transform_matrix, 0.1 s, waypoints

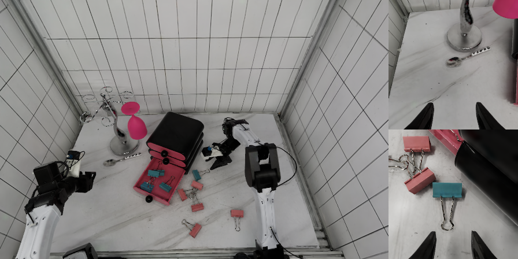R 401 -137 45, -22 61 -76, 92 38 3, 43. L 294 359 156, 75 -7 -65, -8 -100 0, 55. Camera -115 -57 901, 65 -1 -76, -1 -100 0
right matrix: -0.309 0.924 -0.224 0.401 0.698 0.381 0.607 -0.137 0.646 0.031 -0.763 0.045; gripper: 0.043
left matrix: 0.652 -0.085 0.753 0.294 -0.054 -0.996 -0.066 0.359 0.756 0.002 -0.654 0.156; gripper: 0.055

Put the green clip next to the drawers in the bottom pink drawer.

right matrix: -0.273 0.925 -0.265 0.380 0.691 0.381 0.615 -0.115 0.669 -0.015 -0.743 0.017; gripper: 0.042
left matrix: 0.652 -0.086 0.754 0.294 -0.055 -0.996 -0.066 0.359 0.757 0.002 -0.654 0.155
